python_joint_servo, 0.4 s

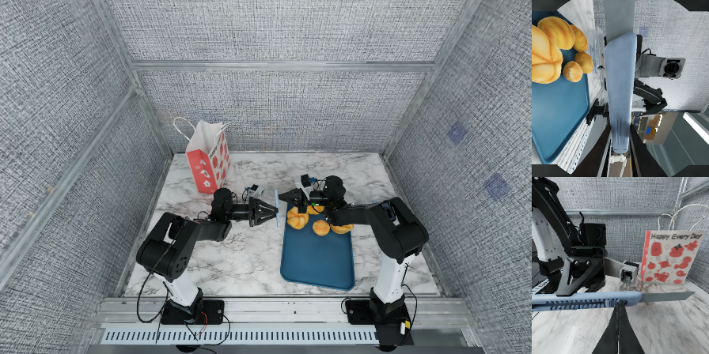R joints 23 109 51 58 -65 2, 341 4 184, 5 100 -1, 100 -5 -3, 0. L joints -21 97 36 59 70 -89, 275 33 186, -1 -100 -1, 4 -1 100, 23. Camera -133 60 876, 63 0 -77, 0 -100 0
right.servo_j([0.402, 1.911, 0.891, 1.017, -1.127, 0.031])
right.gripper.move(0.000)
left.servo_j([-0.359, 1.700, 0.621, 1.030, 1.220, -1.562])
left.gripper.move(0.023)

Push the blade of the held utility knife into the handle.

right.servo_j([0.491, 1.714, 0.656, 1.052, -1.078, 0.027])
left.servo_j([-0.365, 1.707, 0.616, 1.082, 1.223, -1.581])
left.gripper.move(0.000)
